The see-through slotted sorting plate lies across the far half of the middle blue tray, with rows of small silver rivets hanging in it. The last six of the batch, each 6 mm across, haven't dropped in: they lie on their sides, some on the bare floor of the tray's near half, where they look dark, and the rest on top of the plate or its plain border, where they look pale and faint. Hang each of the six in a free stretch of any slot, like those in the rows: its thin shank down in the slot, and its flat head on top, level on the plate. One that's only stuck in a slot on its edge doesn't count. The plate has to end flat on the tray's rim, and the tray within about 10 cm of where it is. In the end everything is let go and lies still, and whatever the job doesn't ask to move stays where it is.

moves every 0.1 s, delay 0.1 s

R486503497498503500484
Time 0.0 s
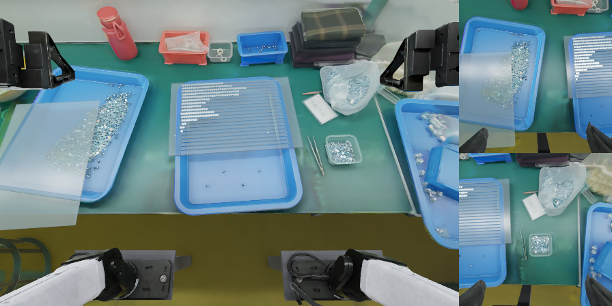C567 R567565307499588547600500503092 L431563306500587549600499501092

R471506495497506500484
R472506494497507500493
R473506493497512500484
R471507493496514500484
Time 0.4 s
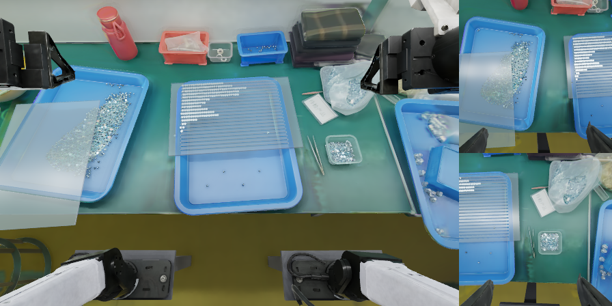C567 R558568307499591542600500502068 L431563306500587549600499501092

R468509493495514501493
R467509495496516501484
R466510497496517501484
R467509497496516501493
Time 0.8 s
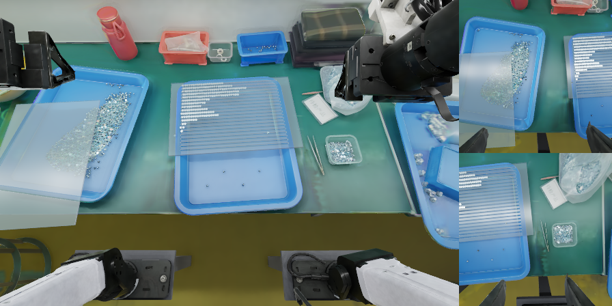C567 R544571304501593537600500496046 L431563306500587549600499501092

R467507498497517501484
R464503500499516502484
R463499502501516503493
R464500502502516504484
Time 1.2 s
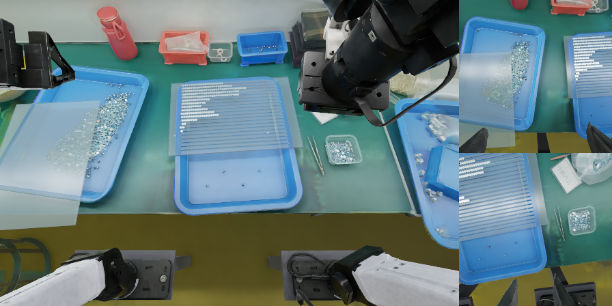C567 R533576302505596529599499487030 L431563306500587549600499501092

R463503501501516504484
R464505500500515503493
R464508501499514504500
R464510501499514504500
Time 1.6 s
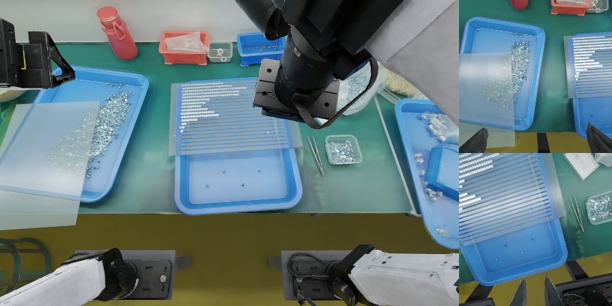C567 R519581301507597524597499476015 L431563306500587549600499501092

R465510500499514504500
R465515499498513504500
R465519498498513505500
R466520498498513505500
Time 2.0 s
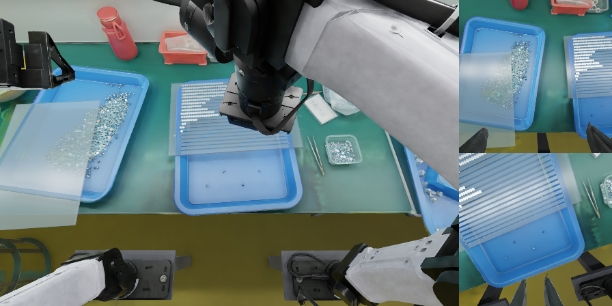C567 R509588300509598518594498466015 L431563306500587549600499501092

R470526496496512504500
R475533495494512503500
R479537493493511503500
R482540492493511503500
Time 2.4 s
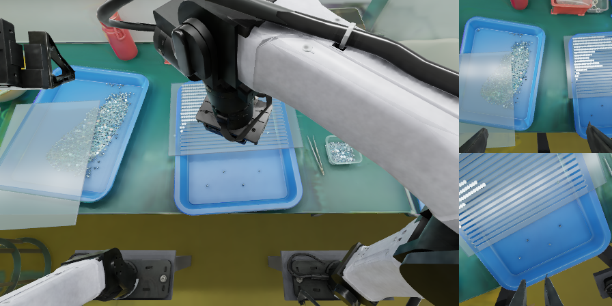C567 R502596300508599514591499458015 L431563306500587549600499501092

R483541493494511503500
R485540493494510503500
R489541494494510503500
R493538495495509503500
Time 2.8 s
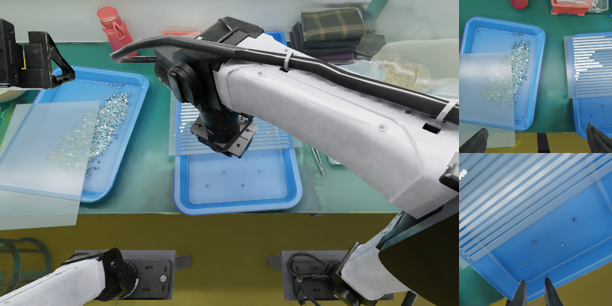C567 R497611299505600507586499448015 L431563306500587549600499501092

R496534495495508502500
R498528496496507502500
R498519498497506501500
R499515498498505501500
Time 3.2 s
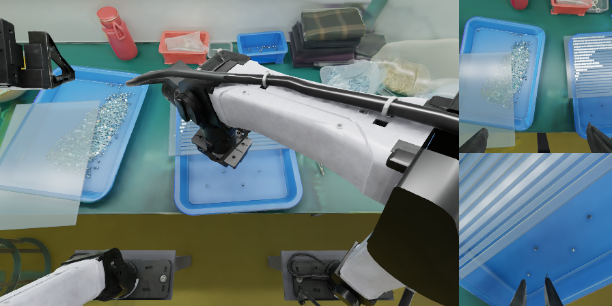C567 R496620298504600504583499445015 L431563306500587549600499501092

R499515500499504501500
R500515500499503501500
R500514500498503500500
R500513500498503500500
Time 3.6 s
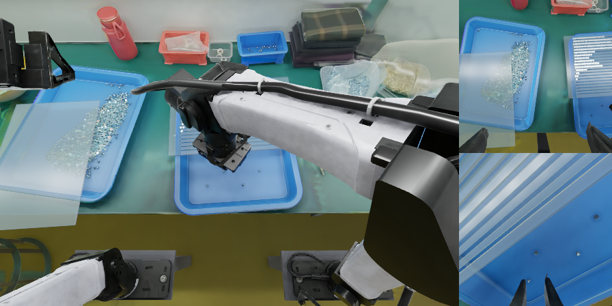C567 R496624298503600503582499443015 L431563306500587549600499501092

R500513500499503500500
R500512500499503501500
R500511500499503500500
R500508500499503500500
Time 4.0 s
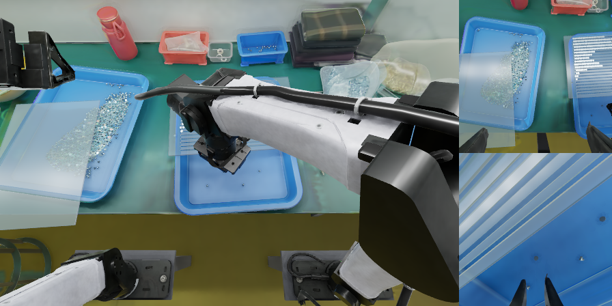C567 R496627297503600502582499443015 L431563306500587549600499501092

R500506501499503500500
R500504501
R500504501
R500504501
R500504501
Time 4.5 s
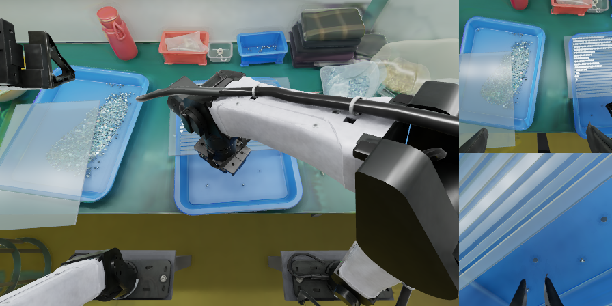C567 R496628297503600502582499442015 L431563306500587549600499501092

R500503500
R500502500
hold
hold
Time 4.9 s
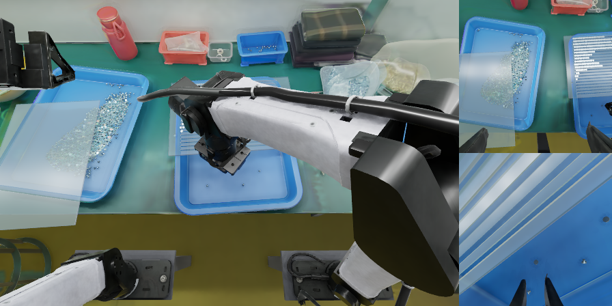C567 R496629298503600501580498441015 L431563306500587549600499501092

hold
R501502500
R501503500
R501508500
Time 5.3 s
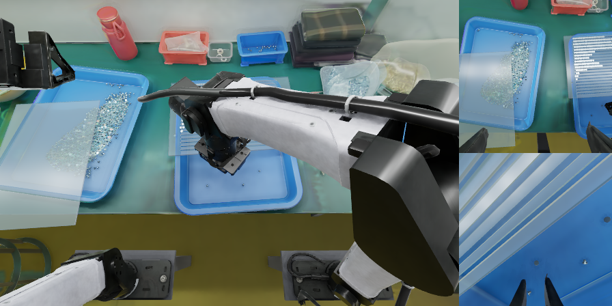C567 R496629298503600501580498440015 L431563306500587549600499501092

R501511500
R502513499
R502512499
R501507499
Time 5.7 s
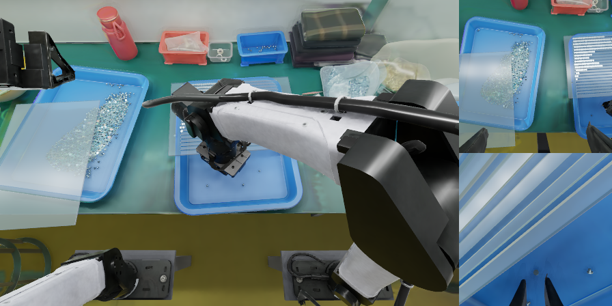C567 R496633298503600501580499440015 L431563306500587549600499501092

R501506499
R500506500
R500504500
R501504499
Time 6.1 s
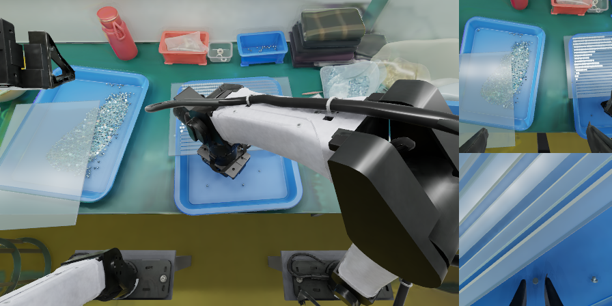C567 R497635297503600501580498440015 L431563306500587549600499501092

R500504500
R500505500
R500506500
R500504499
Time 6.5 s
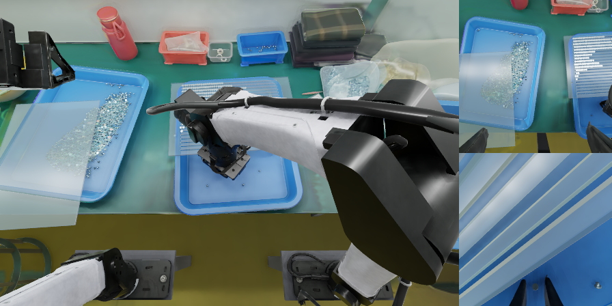C567 R496637297503600501580499440015 L431563306500587549600499501092

R501502499
R501502499
R501502499
R501502499
R501502499
R501502499
R501502499
R501502499500499500495
R501502499500499500495
R501502499500499499495
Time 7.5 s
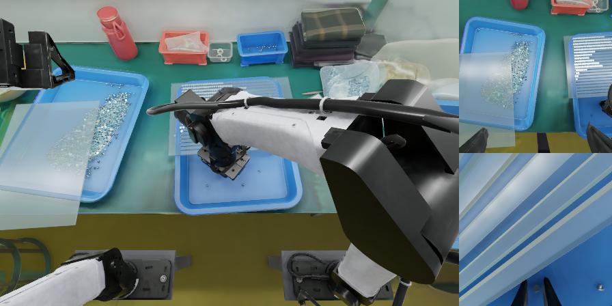C567 R496637298502600502580499440011 L430563306500587549600499501092

R502502498499499499495
R503502498499499499495
R503502497499499498495
R503502498
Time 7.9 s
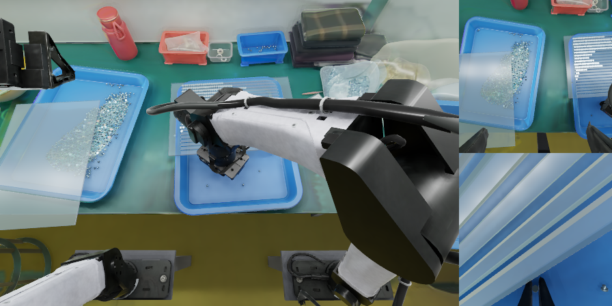C567 R496637298501600502580500440004 L430563306500587549600499501092

R503502498
R498486503502500501507
R493470508504500504500
R491462511507494503500
R483453518512488505500
